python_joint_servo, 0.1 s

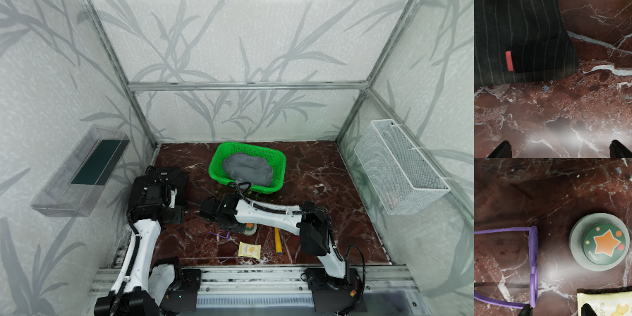R joints 71 123 107 -74 15 84, 183 72 97, 24 -8 -97, -25 -97 2, 32. L joints 8 54 41 -53 3 6, 217 324 116, 41 0 -91, 1 -100 0, 69. Camera -122 58 885, 64 0 -77, 0 -100 -1
right.servo_j([1.231, 2.139, 1.868, -1.289, 0.266, 1.459])
right.gripper.move(0.032)
left.servo_j([0.139, 0.940, 0.712, -0.920, 0.057, 0.113])
left.gripper.move(0.069)

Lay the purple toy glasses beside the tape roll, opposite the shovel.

finish()
